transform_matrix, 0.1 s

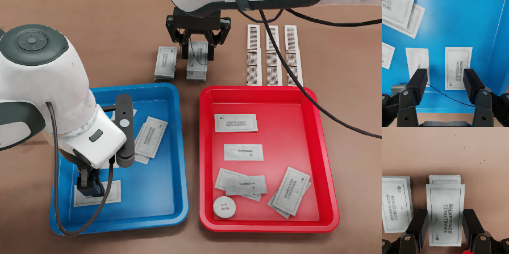R 587 -18 51, -1 0 -100, -8 -100 0, 46. L 281 184 42, -2 2 -100, -99 -12 1, 56. Camera -3 -5 702, 51 1 -86, 0 -100 -1
right matrix: 0.997 -0.078 -0.006 0.587 -0.078 -0.997 0.001 -0.018 -0.006 0.000 -1.000 0.051; gripper: 0.046
left matrix: 0.118 -0.993 -0.015 0.281 -0.993 -0.119 0.019 0.184 -0.021 0.013 -1.000 0.042; gripper: 0.056

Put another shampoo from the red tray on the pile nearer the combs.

right matrix: 0.997 -0.083 -0.002 0.589 -0.083 -0.997 -0.001 -0.015 -0.002 0.001 -1.000 0.049; gripper: 0.036
left matrix: 0.116 -0.993 -0.003 0.286 -0.993 -0.116 0.009 0.190 -0.009 0.002 -1.000 0.047
